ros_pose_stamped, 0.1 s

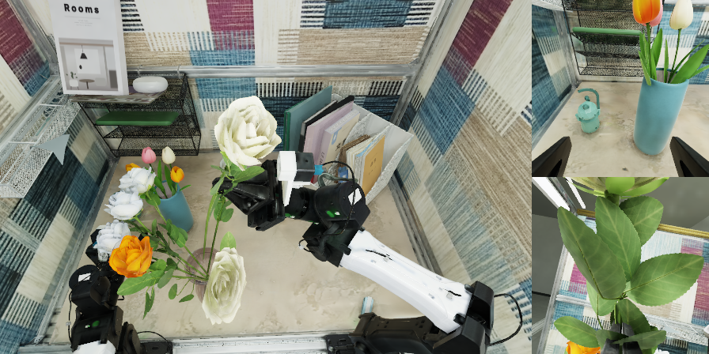R 147 19 555, -9 85 52, 98 0 17, 5. L 265 324 197, 100 1 -10, 1 -100 1, 92. Camera -109 -34 886, 63 -3 -78, -4 -100 0
right_pose: {position: {x: 0.1468, y: 0.0193, z: 0.5554}, orientation: {x: -0.288, y: -0.397, z: -0.645, w: 0.586}}
right_gripper: {position: 0.0045}
left_pose: {position: {x: 0.2654, y: 0.3243, z: 0.1966}, orientation: {x: -0.740, y: -0.007, z: -0.672, w: 0.002}}
left_gripper: {position: 0.0924}

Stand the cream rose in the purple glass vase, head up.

right_pose: {position: {x: 0.1481, y: 0.0198, z: 0.5271}, orientation: {x: -0.295, y: -0.397, z: -0.660, w: 0.566}}
right_gripper: {position: 0.0000}
left_pose: {position: {x: 0.2654, y: 0.3242, z: 0.1968}, orientation: {x: -0.740, y: -0.007, z: -0.672, w: 0.002}}
